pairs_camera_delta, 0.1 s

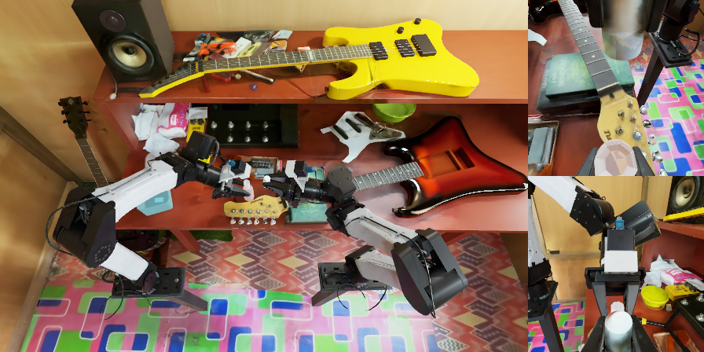R 10 13 790, -98 -17 8, 19 -87 45, 21. L -51 39 866, 85 35 40, -14 87 -47, 28. Camera 931, -1 -47 -88

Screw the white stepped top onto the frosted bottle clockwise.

R: position x=-5 y=-9 z=-13 rotation rx=+2.6 ry=-5.6 rz=+3.1 grip=-4 | L: position x=+0 y=+0 z=+0 grip=-28
